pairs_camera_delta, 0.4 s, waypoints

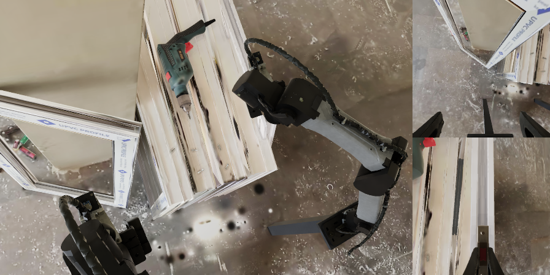R 142 -119 935, -4 -34 94, 95 -32 -7, 12. L -187 179 649, -40 -17 90, 87 -37 32, 88. Camera 1622, 22 -28 -94

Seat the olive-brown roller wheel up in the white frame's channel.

R: position x=-2 y=+1 z=+2 rotation rx=-0.6 ry=-0.2 rz=+0.2 grip=-11 | L: position x=+1 y=+0 z=+0 rotation rx=+0.1 ry=+0.2 rz=+0.3 grip=+1
